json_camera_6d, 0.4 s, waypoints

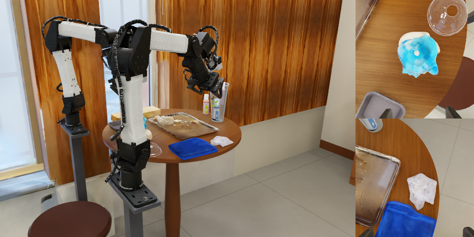R 121 -93 1203, 39 58 72, 78 20 -59, 79. L -195 -85 1288, 29 94 18, -42 30 -86, 49. Camera 518, 0 -95 -32
{"right": {"position": [0.121, -0.093, 1.203], "rotation": [0.486, -0.790, 0.373, 0.782, 0.203, -0.589], "gripper": 0.079}, "left": {"position": [-0.195, -0.085, 1.288], "rotation": [0.859, -0.176, -0.481, -0.419, 0.298, -0.857], "gripper": 0.049}}

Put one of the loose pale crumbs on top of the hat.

{"right": {"position": [0.121, -0.093, 1.203], "rotation": [0.486, -0.791, 0.372, 0.782, 0.203, -0.589], "gripper": 0.080}, "left": {"position": [-0.197, -0.093, 1.287], "rotation": [0.856, -0.181, -0.483, -0.419, 0.303, -0.856], "gripper": 0.050}}
